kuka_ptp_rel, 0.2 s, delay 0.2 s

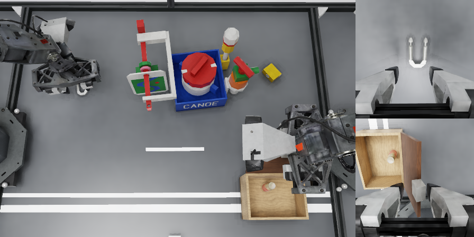R joints 11 -17 31 -3 79 13, -45 -225 188, 6 0 -100, 100 0 6, 34. L joints 36 1 46 0 45 -65, 159 255 33, -1 3 -100, 19 -98 -3, 44. Camera -158 -16 821, 29 1 -96, 0 -100 -1

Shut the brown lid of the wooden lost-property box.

R: PTP_REL {A1 7.49, A2 3.07, A3 -2.05, A4 -4.57, A5 2.53, A6 8.39}
R: GRIP(29.4)
L: PTP_REL {A1 -11.73, A2 3.95, A3 0.42, A4 10.61, A5 5.13, A6 -19.31}
L: GRIP(50.0)
